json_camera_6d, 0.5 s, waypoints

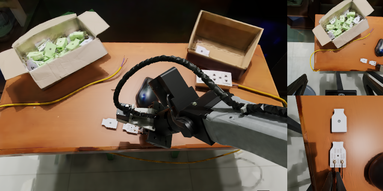R 0 95 547, -51 31 80, 17 -88 45, 8. L -284 -76 314, -3 1 100, 100 -5 3, 93. Camera 553, 2 -46 -89
{"right": {"position": [0.000, 0.095, 0.547], "rotation": [-0.843, -0.368, -0.392, 0.173, -0.876, 0.450], "gripper": 0.008}, "left": {"position": [-0.284, -0.076, 0.314], "rotation": [-0.046, -0.999, 0.006, 0.999, -0.046, 0.030], "gripper": 0.093}}

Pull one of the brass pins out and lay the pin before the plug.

{"right": {"position": [0.000, 0.097, 0.551], "rotation": [-0.847, -0.371, -0.381, 0.179, -0.874, 0.452], "gripper": 0.007}, "left": {"position": [-0.284, -0.076, 0.314], "rotation": [-0.046, -0.999, 0.006, 0.999, -0.046, 0.030], "gripper": 0.093}}
